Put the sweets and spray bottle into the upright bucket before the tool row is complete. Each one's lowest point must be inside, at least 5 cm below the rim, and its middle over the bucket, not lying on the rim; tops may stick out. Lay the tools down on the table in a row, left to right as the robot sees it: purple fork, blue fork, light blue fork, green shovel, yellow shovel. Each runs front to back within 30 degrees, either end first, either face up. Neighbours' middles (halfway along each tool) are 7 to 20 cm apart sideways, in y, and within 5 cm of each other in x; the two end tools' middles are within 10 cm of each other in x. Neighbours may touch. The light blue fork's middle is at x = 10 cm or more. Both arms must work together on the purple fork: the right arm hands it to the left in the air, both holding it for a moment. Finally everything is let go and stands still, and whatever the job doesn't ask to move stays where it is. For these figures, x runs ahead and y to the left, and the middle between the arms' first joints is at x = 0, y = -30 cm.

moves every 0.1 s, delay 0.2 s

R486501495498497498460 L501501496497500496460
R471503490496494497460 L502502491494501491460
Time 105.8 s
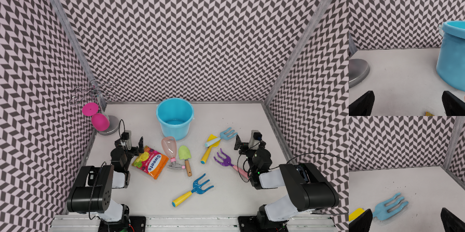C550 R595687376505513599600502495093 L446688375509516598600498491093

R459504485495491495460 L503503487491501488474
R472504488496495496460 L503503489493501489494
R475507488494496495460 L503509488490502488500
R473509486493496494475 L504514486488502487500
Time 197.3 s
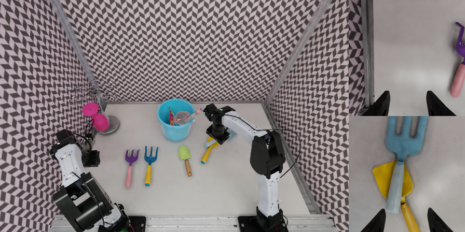C550 R559702379514598511566499425057 L404689338498597524600500510051

R506497509501510498500
R505496509501509498500
R505496510501509498500
R505496508501508498500
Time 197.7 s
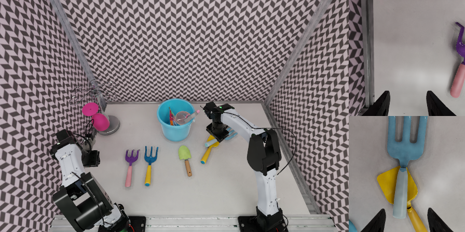C550 R560702382515598510559500420057 L404689338498597524600500510051

R506496504500506497500
R505496501500504497500
R505495501501503497500
R505495501501503497500
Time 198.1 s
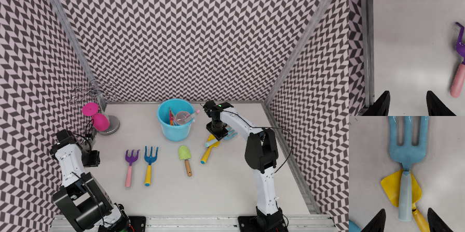C550 R560703384515598510555500417057 L404689338498597524600500510051

R505495501501503497500
R505495501501502497500
R505495501501502498500
R505495501501502497500
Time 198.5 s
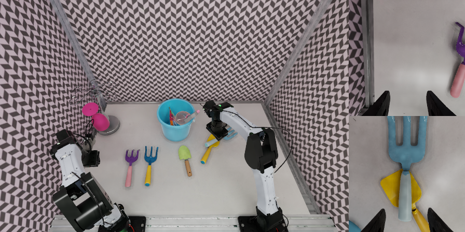C550 R560703384515598509554499416057 L404689338498597524600500510051

R505495501501502497500
R505495501501502497500
R505495502501502498500
R505495501501502498500
R504495502501502498500
R504496502501502498500
R504496502501501498500
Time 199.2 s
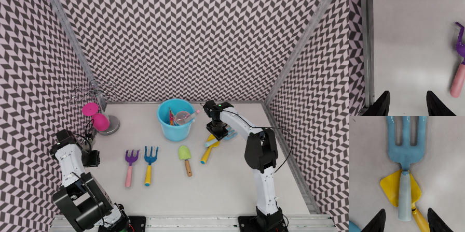C550 R560702384515598509554499416057 L404689338498597524600500510051

R504497502
R504497502
R504497502
R504497502
R504497501
R503498501
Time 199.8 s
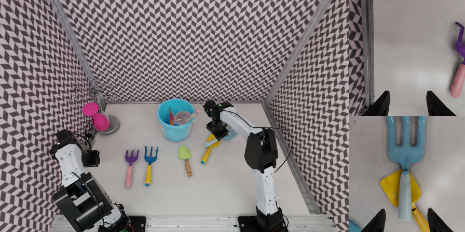C550 R560702384516598509554499416057 L404689338498597524600500510051

hold
hold
hold
hold
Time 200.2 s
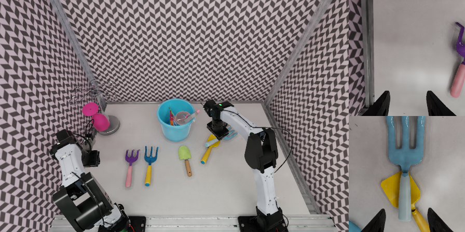C550 R561701385517598510554499416057 L404689338498597524600500510051

R503512504500502499500
R504522507
R504523507
R503525505
R501523503
R500522503502501501500
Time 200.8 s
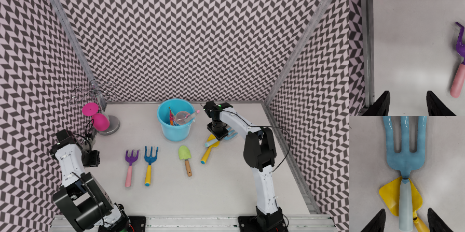C550 R562706386518598508552498415057 L404689338498597524600500510051

R500518504
R500517503
R500515503
R500515501
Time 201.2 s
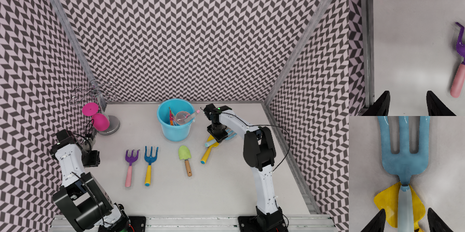C550 R563711386518598509551498414057 L404689338498597524600500510051

R500515500
R500515500
R500515500
R500514500
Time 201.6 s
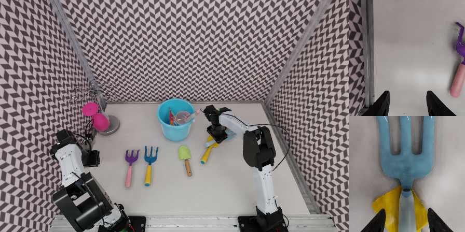C550 R563714387518598509551499414057 L404689338498597524600500510051

R500511499
R500508499
R500508499
R500508499
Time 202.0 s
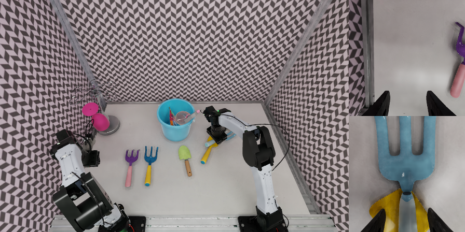C550 R563716387518598510551499414057 L404689338498597524600500510051

R500508499
R500508499
R500508499
R500508499
R500508499
R500508499
R499508499
R499507499
R499506499
R498506499
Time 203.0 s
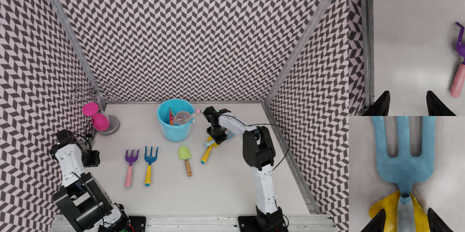C550 R563716387518598510551499414058 L404689338498597524600500510051

R498506499
R499506499499499501460
R499506499499499501460
R498505499499499501461
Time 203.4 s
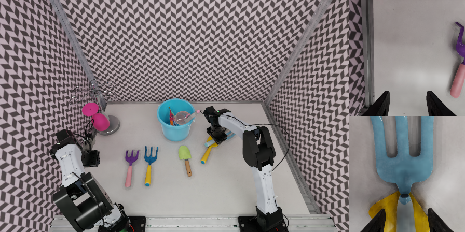C550 R563716387518598510551499414049 L404689338498597524600500510051

R497505498499499501479
R497505498499499501480
R497505498499499501481
R497505498499499501481
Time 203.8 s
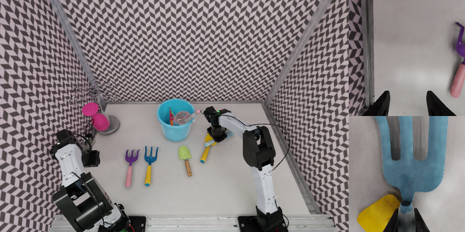C550 R564716387519598511551500414021 L404689338498597524600500510051

R503484496
R510462494
R509454479498494501490
R507445465499489501490
R495449456501486502490
R484461454502484503490
R475475455501483503490
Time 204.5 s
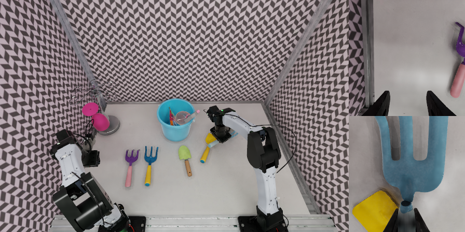C550 R568710382520598508553497415021 L404689338498597524600500510051

R477485469501486502490
R477486473502488503490
R476484473504488504490
R473482465504486504490
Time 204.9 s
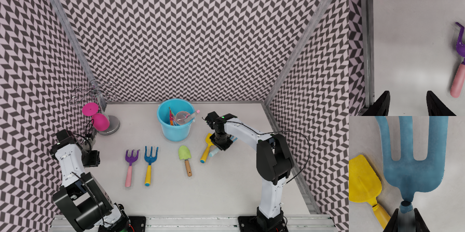C550 R563706367519598509565494424021 L404689338498597524600500510051

R476480474504488504490
R474481476504488504490
R472485475504488504490
R468487467503486504490
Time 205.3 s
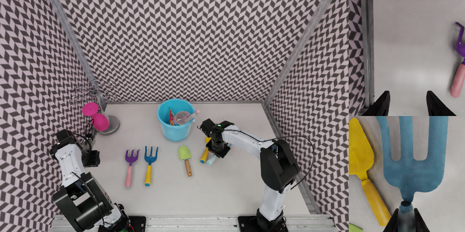C550 R558705358517598511573495432021 L404689338498597524600500510051

R474485475503489504490
R472484479503489504490
R468484480503489504490
R461486474502487504490
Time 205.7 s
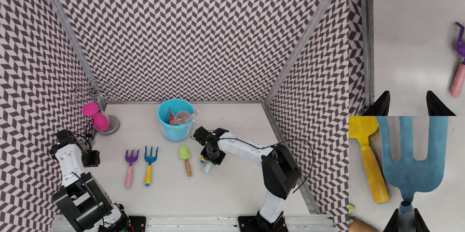C550 R550705349516598513581495442021 L404689338498597524600500510051

R468486479502490504490
R468486484502491504490
R464486487502490504490
R455486485502488504490
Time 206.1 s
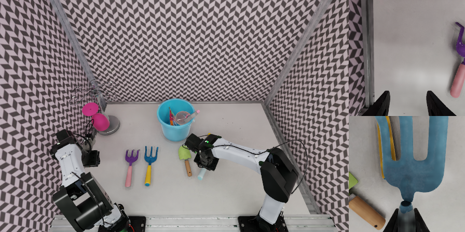C550 R541704342513598516588496453021 L404689338498597524600500510051

R463489486501490502490
R465491488500490501490
R465490491500490501490
R457489490500488501490
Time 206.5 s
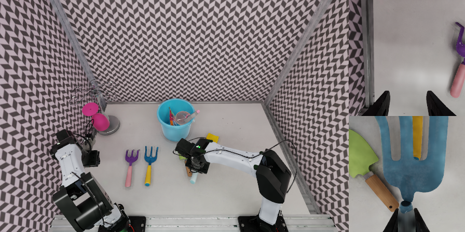C550 R529703338509598519593499463021 L404689338498597524600500510051

R466489490500490501490
R466490490499489500490
R465490491499488500490
R457490491499486500490
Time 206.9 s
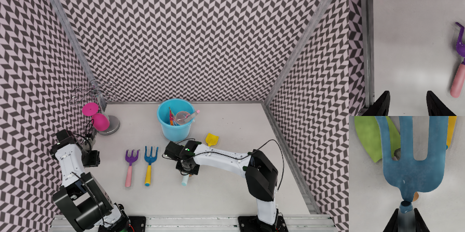C550 R517703337506598520596499471021 L404689338498597524600500510051

R467491490499488500490
R468493491499488500490
R467494493499487499490
R458495495499485500490
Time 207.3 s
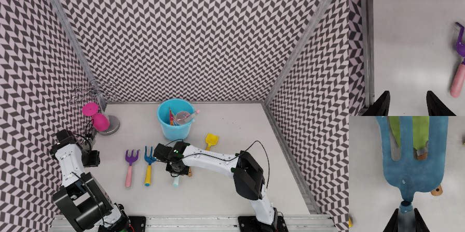C550 R505704336504598520598499482021 L404689338498597524600500510051

R467495492499487500490
R480504499498489499490
R491509506498491499490
R492513513498492500490
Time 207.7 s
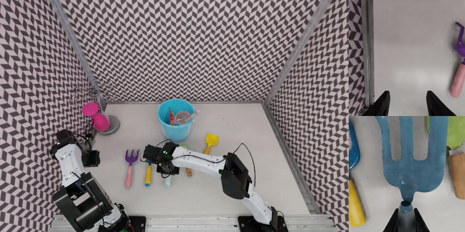C550 R494706336502598521600500491021 L404689338498597524600500510051

R491512514499493501490
R490504512500494503490
R489500508500495504490
R490499505500496504490
